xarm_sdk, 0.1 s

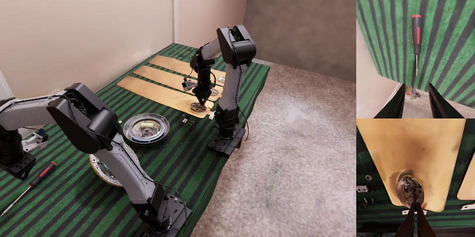R 185 -360 41, -3 1 -100, -5 -100 -1, 7. L 418 386 123, 27 10 -96, -94 -18 -29, 46. Camera -240 488 700, 43 -65 -63, -83 -56 0
right.set_servo_cartesian([185.0, -359.7, 40.8, -179.4, 1.8, -3.1])
right.set_gripper_position(61)
left.set_servo_cartesian([418.4, 386.0, 123.2, -163.4, 2.6, -78.6])
left.set_gripper_position(409)

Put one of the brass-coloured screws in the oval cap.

right.set_servo_cartesian([190.3, -362.3, 42.4, -180.2, 0.5, -3.5])
right.set_gripper_position(0)
left.set_servo_cartesian([418.2, 385.9, 123.0, -163.4, 2.6, -78.6])
left.set_gripper_position(408)
